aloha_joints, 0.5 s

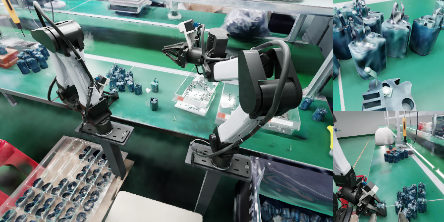R joints 26 71 34 39 -60 8, 226 41 280, 7 100 2, 99 -7 -10, 18. L joints 71 97 17 -22 69 104, 190 297 20, 85 -38 -36, -41 -91 -1, 31. Camera -394 -160 616, 67 22 -71, 31 -95 0
[1.231, 1.694, 0.293, -0.390, 1.199, 1.808, 0.34, 0.449, 1.240, 0.590, 0.677, -1.044, 0.138, 0.20]

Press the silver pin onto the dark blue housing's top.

[1.232, 1.695, 0.291, -0.393, 1.124, 1.813, 0.00, 0.449, 1.240, 0.590, 0.677, -1.044, 0.138, 0.20]
